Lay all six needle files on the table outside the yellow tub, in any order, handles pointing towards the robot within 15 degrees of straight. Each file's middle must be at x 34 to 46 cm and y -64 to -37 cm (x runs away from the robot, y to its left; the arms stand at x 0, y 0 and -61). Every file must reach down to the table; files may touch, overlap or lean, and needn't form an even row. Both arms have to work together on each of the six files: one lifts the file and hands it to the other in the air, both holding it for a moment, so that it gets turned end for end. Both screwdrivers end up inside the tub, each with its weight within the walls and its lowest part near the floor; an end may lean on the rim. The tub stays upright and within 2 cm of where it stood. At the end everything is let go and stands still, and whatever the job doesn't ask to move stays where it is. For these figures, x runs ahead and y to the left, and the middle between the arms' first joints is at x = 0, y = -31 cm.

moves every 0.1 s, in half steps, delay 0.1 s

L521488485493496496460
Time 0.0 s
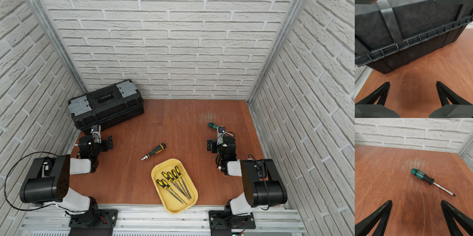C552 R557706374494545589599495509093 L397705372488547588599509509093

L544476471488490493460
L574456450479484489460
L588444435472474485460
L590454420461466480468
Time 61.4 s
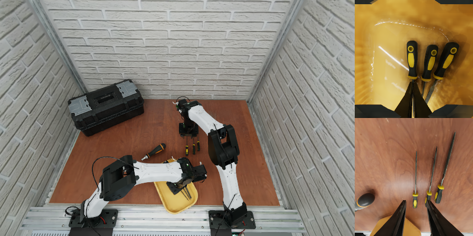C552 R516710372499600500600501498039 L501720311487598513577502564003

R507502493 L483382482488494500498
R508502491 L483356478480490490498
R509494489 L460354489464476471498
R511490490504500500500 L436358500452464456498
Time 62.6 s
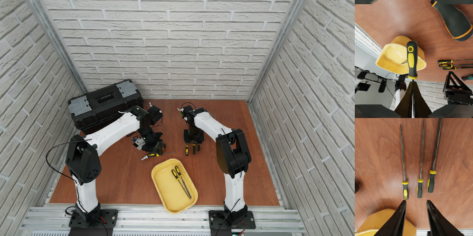C552 R524709360501600502600499498039 L483686338546584470529518594003

R447408438574516513500 L487426584466464445498
R383410460584522520500 L490430569473472452498
R348424487588530525500 L495440546482480465498
R349440495587540526500 L499450532488486474498
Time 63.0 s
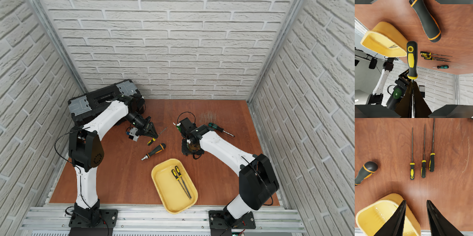C552 R515696346496595532600504498039 L477681357570566473512526596003

R372448509588546529500 L504458509493494481498
R383446521591550531500 L508462495492498486498
R400458532591550531500 L509464489495500490498
R407464536594548531500 L507464488496500491498
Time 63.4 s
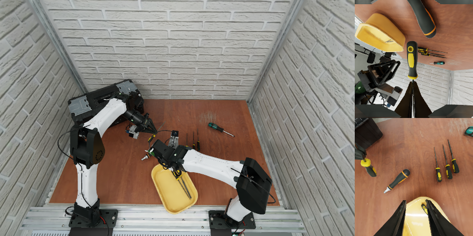C552 R493691342493579561599515493039 L476679361574561474510528596003

R413458540597544533500 L507466488496500491498
R418452541599540534500 L507466488496500491498
R422446550598538535500 L506470490498500492498
R424442557597536537500 L504476493
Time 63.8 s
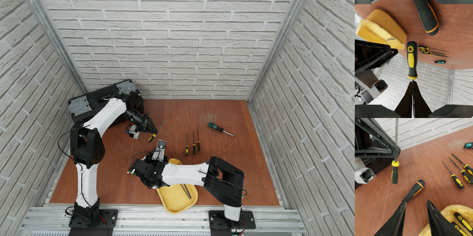C552 R476694345500544590596527487039 L477677360576559473511529595003

R453440567574528532500 L501484494
R478436576553522528500 L500486496
R498438572536518525500 L501488498
R512448564523514519500 L500490500
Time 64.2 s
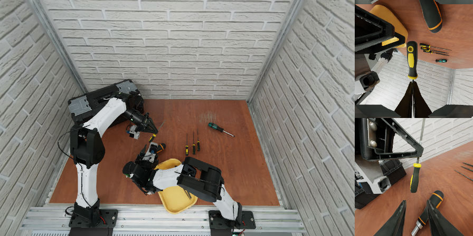C552 R467693352503518598592537490039 L477676360577557472511531594003

R508452536517510515500 L500490500
R500460514511506512500 L498492499
R494472501508502510500 L498494499
R497480498506502506500
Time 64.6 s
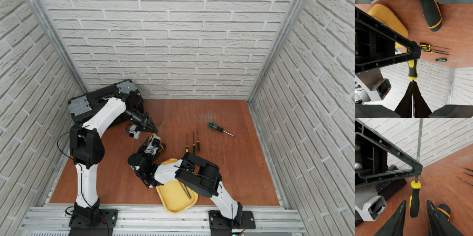C552 R469689361509510599590543488039 L477675360577557473511530595003

R499484497506502506500
R499484497506502506500 L500504500
R499488497504502505500 L500504500
R499492497 L500504500
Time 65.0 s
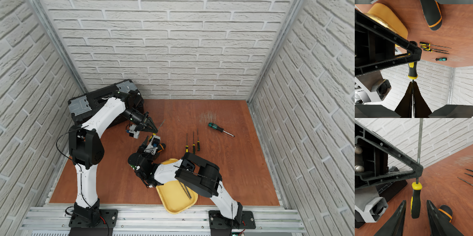C552 R469687361509509599589544488039 L477674360577557473511529595003

R499496497 L500504500
L500504500
L500504500
L500504500
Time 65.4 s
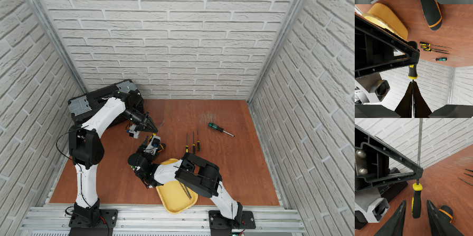C552 R469687361509508599588545488039 L477675360577557473511529595003

L500504500
L500504500
L500504500
L500504500
L500504500
L500504500
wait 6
R500498500502500501460
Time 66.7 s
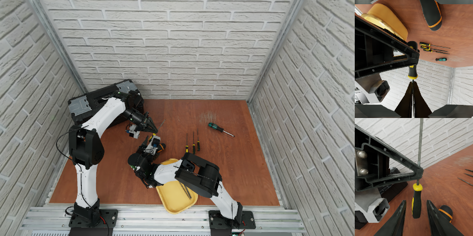C552 R469687361509508599588545488039 L477675360577557473511529595003

R500498500501500503460
R500498500501500503482
R500498500502500501486
R500498500502500501486
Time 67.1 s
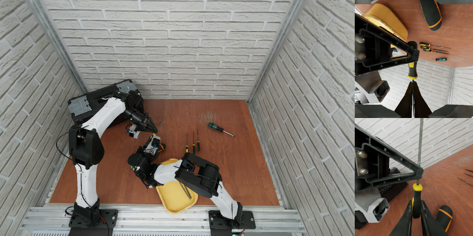C552 R469687361509508599589545488015 L477675360577557473511529595003

R500500500502500501486
hold
hold
hold
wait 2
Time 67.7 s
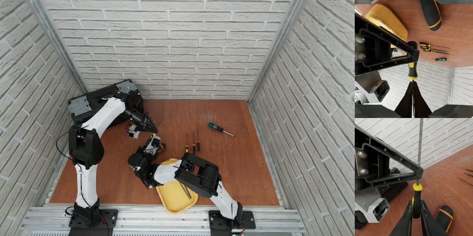C552 R469687361509507599588545488015 L477675360577558473511529595003

hold
L500502500499500502514
L500502500499500502511
L499500502500500500508
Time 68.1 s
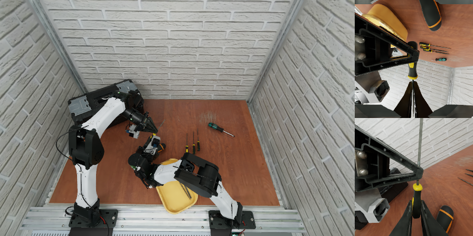C552 R469686361509507599588546489015 L477675360577558473511529595009

R501504498
R501506498
R501506498
R515514495 L489494498499502502500
R527524491 L478488498
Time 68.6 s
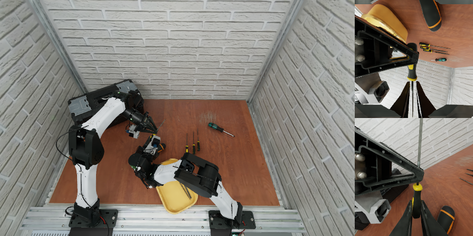C552 R469686361509507599588547489015 L477675360577558473511529595014

R554532482490498496490 L479488499502506504500
R570524478486496500490 L483496501507508507500
R596498471467490500490 L494506499508510510500
R612474469450484501490 L503518495505510510500
